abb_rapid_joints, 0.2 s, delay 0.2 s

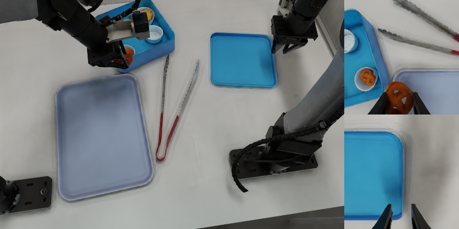R joints -19 100 66 -56 -1 -8, 284 -405 57, 0 1 -100, -19 -98 -1, 28. L joints -40 103 77 -46 17 44, 273 15 109, 3 -42 -91, -100 -6 -1, 36. Camera -100 -52 597, 40 -6 -92, -14 -99 0
T_ROB_R: MoveAbsJ [-18.5,99.8,65.6,-56.1,-0.5,-7.7], vmax, fine, tool0;
T_ROB_R: g_MoveTo 28.2;
T_ROB_L: MoveAbsJ [-40.2,102.9,77.4,-46.3,17.4,43.8], vmax, fine, tool0;
T_ROB_L: g_MoveTo 36.4;

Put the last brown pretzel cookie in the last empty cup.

T_ROB_R: g_MoveTo 28.5;
T_ROB_L: MoveAbsJ [-38.5,123.9,108.6,-55.4,15.4,38.1], vmax, fine, tool0;
T_ROB_L: g_MoveTo 0.0;
